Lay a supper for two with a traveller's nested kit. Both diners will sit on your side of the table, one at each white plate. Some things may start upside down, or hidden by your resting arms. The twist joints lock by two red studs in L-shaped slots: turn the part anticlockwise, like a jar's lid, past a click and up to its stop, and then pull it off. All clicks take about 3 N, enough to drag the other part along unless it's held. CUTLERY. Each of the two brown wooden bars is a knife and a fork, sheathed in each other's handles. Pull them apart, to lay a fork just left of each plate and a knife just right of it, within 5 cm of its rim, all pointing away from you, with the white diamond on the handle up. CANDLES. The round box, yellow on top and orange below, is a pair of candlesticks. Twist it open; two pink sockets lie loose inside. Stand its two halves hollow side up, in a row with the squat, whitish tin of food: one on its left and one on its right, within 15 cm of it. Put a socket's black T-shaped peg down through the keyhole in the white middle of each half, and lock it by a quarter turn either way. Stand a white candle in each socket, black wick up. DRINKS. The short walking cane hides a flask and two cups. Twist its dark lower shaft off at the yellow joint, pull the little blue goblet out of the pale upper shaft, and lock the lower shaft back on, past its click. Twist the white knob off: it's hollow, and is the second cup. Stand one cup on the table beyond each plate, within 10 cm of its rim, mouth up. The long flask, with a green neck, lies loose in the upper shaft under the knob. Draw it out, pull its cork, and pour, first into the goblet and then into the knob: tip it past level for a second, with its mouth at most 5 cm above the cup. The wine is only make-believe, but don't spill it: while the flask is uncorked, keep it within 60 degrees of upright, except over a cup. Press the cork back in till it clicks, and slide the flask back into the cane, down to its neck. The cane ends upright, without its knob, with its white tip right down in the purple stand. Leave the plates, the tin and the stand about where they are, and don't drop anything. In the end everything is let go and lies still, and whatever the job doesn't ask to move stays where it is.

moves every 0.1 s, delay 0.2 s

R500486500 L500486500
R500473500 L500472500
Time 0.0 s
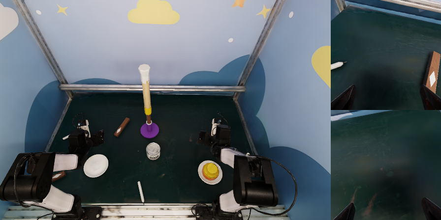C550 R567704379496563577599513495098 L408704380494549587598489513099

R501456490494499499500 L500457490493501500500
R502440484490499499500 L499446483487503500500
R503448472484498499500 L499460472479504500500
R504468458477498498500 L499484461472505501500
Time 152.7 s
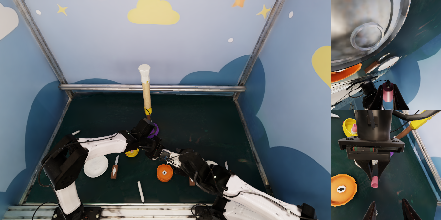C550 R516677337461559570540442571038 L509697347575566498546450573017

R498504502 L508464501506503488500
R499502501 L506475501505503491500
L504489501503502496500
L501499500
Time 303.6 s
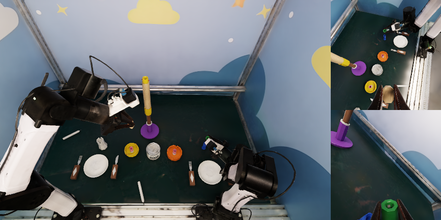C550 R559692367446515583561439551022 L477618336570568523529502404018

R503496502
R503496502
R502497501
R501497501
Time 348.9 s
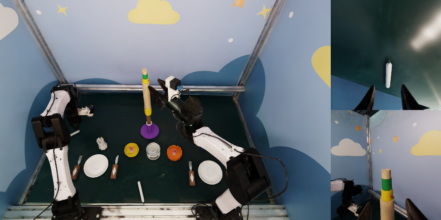C550 R493617385430468564568499574049 L378707391484598489560501420041

hold
L499511499
L498519500501500500500
L496522501
L495513506504501501500
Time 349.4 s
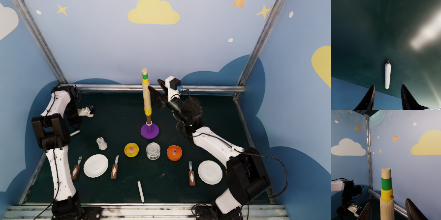C550 R493617385430468564568499574049 L378710389484598486560498420041

L495508509505501501500
L496506508505501501500
L496507504504501501500
L496507503
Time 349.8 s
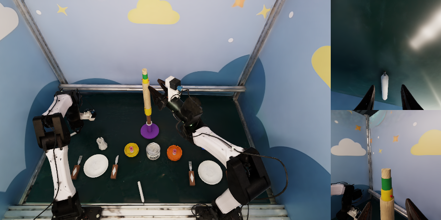C550 R493617385430468564568499574049 L378715389484598487560499420041

L495503504503501501500
L495500506504501501500
L495501505503501501500
L495502503
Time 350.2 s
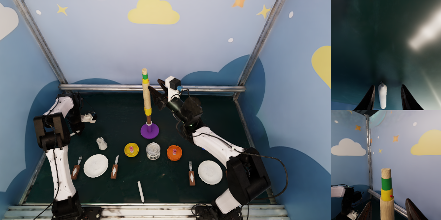C550 R493617385430468564568499574049 L378719388484598486560498420041

L495500503
L495500503
L495500503
L495499503
L496499503
L496500502
L496500502
L496499502
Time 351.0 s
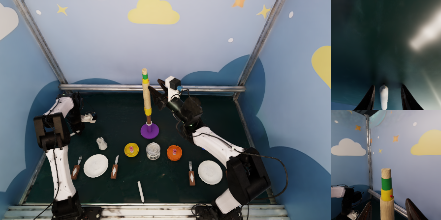C550 R493617385430468564568499574049 L378720388484598487560499420041

L496499502
L497500502
L499499500
hold
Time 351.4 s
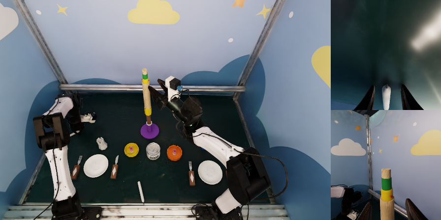C550 R493617385430468564568499574049 L377720389483598488559500419041

hold
L501499500500500499495
L501499500500500499495
L501499500500500500492
L501499500500500500492
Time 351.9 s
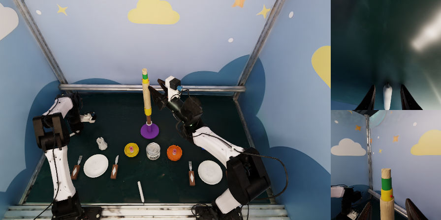C550 R493617385430468564568499574049 L377720389483598488559501419037

L501499500500500500492
L501499500500500500492
L501499500500500500492
L501499500500500500492
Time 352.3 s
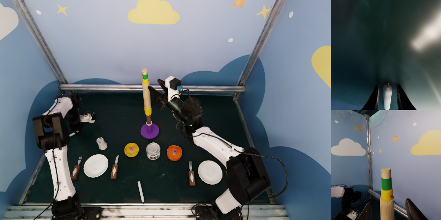C550 R493617385430468564568499574049 L376720389483598488559501419026

L501499500500500500492
L501499500500500500492
L501499500500500500493
L501499501501500500494
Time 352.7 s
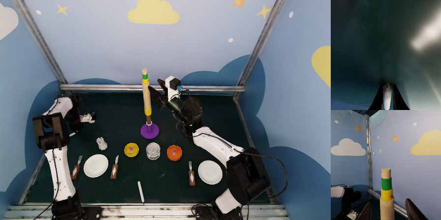C550 R493617385430468564568499574049 L376720389483598488559500419015

L501499500500500500495
L501499501501500500495
L501499501501500500495
L500499501501500500506
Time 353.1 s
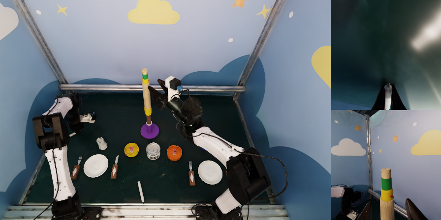C550 R493617385430468564568499574049 L376720389483598488559500419011

L500499501
hold
hold
R504502500498501499500 L501487500
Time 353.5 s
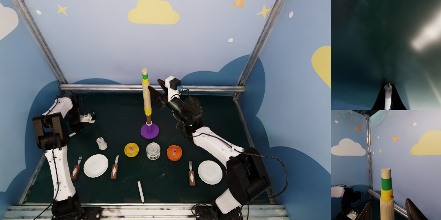C550 R493617385430468564568499574049 L376720389483598488559501419011

R507503500497502498500 L502474500
R511507501494503497500 L511462497501501496500
R516511501492504496500 L519452495503502493500
R520511500491505495500 L525446492505503491500
R520508499491506496500 L532450488505504488500
R519507498491506496500 L538459482504506486500
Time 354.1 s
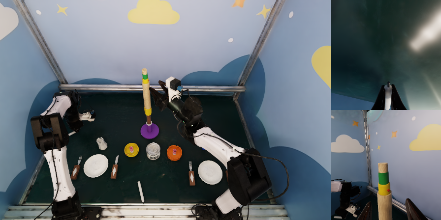C550 R495621386430475567569501572049 L379711388487599491559500419011

R518510499491506495500 L542469477502507484500
R515510499492504496500 L533481482500506488500
R515510500492504496500 L533480486502506487500
R515511499492504496500 L536479487504506486500
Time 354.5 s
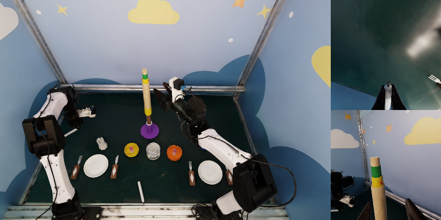C550 R499622386433482572572504569049 L389700383499600496555497417011

R517511498491505495500 L542475483504506484500
R515507497493504496500 L535476489505505487500
R516506496494505496500 L536475492506505487500
R517506496494505496500 L538476489506505486500
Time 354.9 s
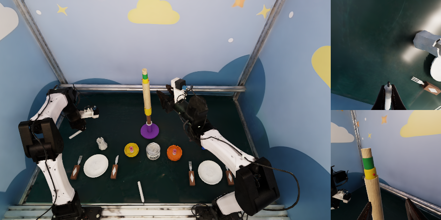C550 R502626387434489575575506566049 L399695379511599499552494415011

R519506496493505496500 L543475486506506484500
R517504496495504497500 L537477490506505486500
R517505496494504496500 L538475494508504486500
R517506495494504496500 L540476495508504485500
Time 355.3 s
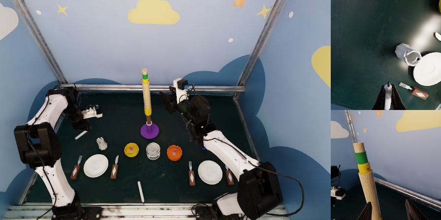C550 R505628387437495577577508563049 L409689375522597503548492412011

R519507495493505496500 L545475493508504483500
R516503495495504497500 L538478496507503485500
R516503495495504497500 L539477497508502485500
R517503495495504496500 L542477498509502484500
